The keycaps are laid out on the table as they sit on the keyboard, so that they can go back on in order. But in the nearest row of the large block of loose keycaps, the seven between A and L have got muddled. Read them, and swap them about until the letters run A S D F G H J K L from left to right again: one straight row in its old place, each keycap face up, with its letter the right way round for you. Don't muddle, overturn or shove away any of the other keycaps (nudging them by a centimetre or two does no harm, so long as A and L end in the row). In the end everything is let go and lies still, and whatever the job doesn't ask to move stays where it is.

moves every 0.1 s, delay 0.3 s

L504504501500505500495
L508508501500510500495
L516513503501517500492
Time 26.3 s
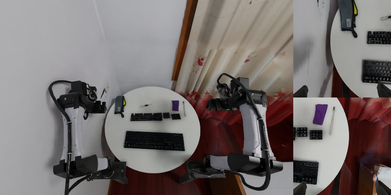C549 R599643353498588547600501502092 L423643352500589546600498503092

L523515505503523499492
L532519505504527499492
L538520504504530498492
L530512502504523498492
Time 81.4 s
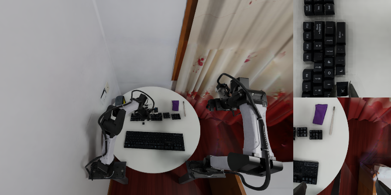C549 R599644353498588547600501502092 L504712377550587500502499400014

L502499503
L502499502
L502499502
L502499502
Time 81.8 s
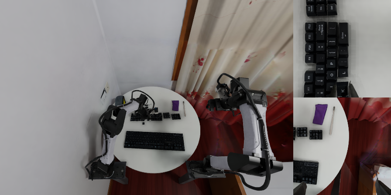C549 R599644353498588547600501502092 L504713377550587501502500400014

L502499501
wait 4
L500503500499500501500
L499506500
L499508499
L499507499498500501500
L498510498497500502500
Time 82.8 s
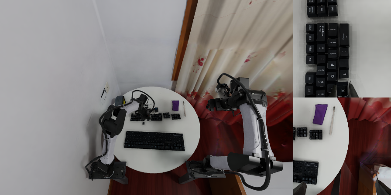C549 R599644353498588547600501502092 L505714377550587501502500400014

L498512497497500502500
L498512497497500502500
L498511497497500502500
L498511497497500502500
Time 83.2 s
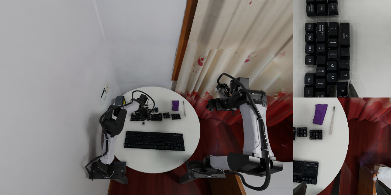C549 R599644353498588547600501502092 L505714378550587501502500400014

L497511497497500502500
L497511497497500502500
L498511497497500502500
L497511497497500502500
L496511496497500502500
L496511496497500503500
L495510496498500503500
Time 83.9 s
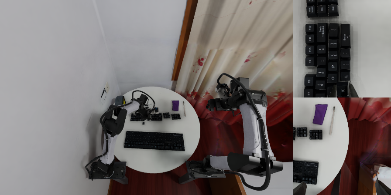C549 R599644353498588547600501502092 L505714378551586501502500400014

L496510496498500503500
L495510496498500503500
L495510496498500503500
L497503498500500502500
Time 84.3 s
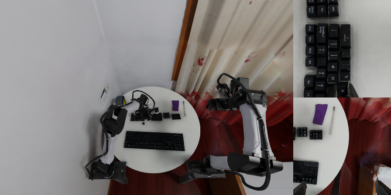C549 R599644353498588547600501502092 L506714378551586500502499400014

L498496501501500501500
L499489502503500500500
L499482503505500499500
L499483503504500499500
L499483503504500499500
L499483503504500499500
L499483503504500499500
L499483503504500499500
L499484503504500499500
L500484503504500498500
L501486502503500498500
L501491501
L501498500
hold
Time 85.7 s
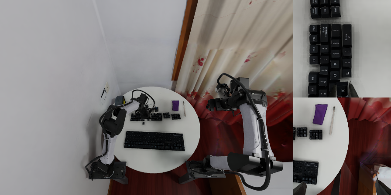C549 R599644353498588547600501502092 L505711379550586504502503400014

hold
hold
hold
L500502499
L500502499
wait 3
L501501497498500500500
L501502494497500501500
L501505495
L501508497
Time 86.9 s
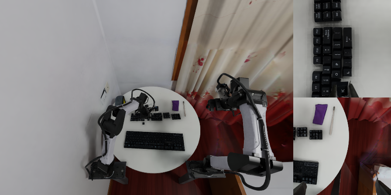C549 R599644353498588547600501502092 L505710379551586504502503400014

L501510497
L501510497
L502509498
L502507498
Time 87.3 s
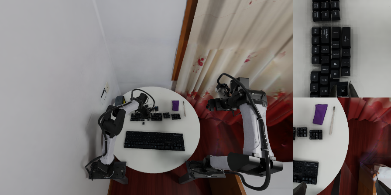C549 R599644353498588547600501502092 L505710378551586503502502400014

L502507498
L502507498
L502507498
L502507498
L501507498
L500506499
L500503500
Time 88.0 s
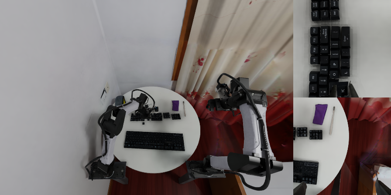C549 R599644353498588547600501502092 L505711378551586503502502400014

hold
hold
hold
hold
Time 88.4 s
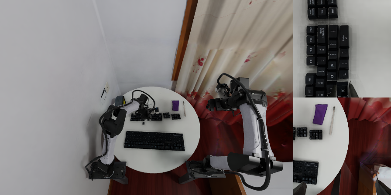C549 R599644353498588547600501502092 L505713378550587502502501400014

L501487503503500498500
L503474505506500497500
L503470504506500502500
L503465504506500508500
L504464507507500512500
L504467513509499514500
L500476513507498517500
L498486511505497519500
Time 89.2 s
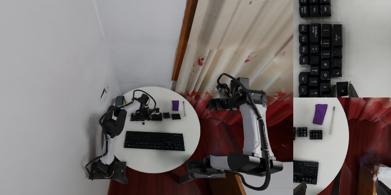C549 R599644353498588547600501502092 L506709375544590499500498400014

L497493511505497520500
L496495510504498520500
L496501511505498514500
L496507513505498508500
